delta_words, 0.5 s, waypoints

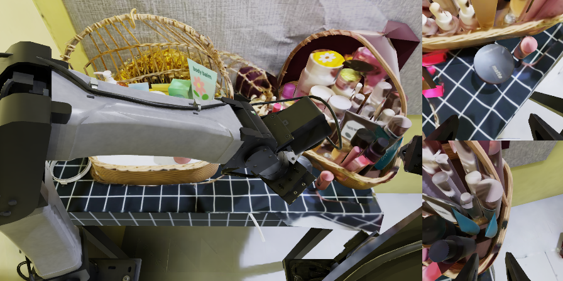R 405 412 294, 18 70 69, 96 1 -27, 33. L 146 459 277, 41 85 32, 63 -1 -78, 82. Camera 551, 0 78 62, 100 0 0

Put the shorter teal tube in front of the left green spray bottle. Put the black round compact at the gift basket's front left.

R down 1 away 5 tipaway 2 ccw 1 tipright 1 close 1 L right 26 up 3 away 17 tipaway 3 ccw 1 tipright 3 open 1
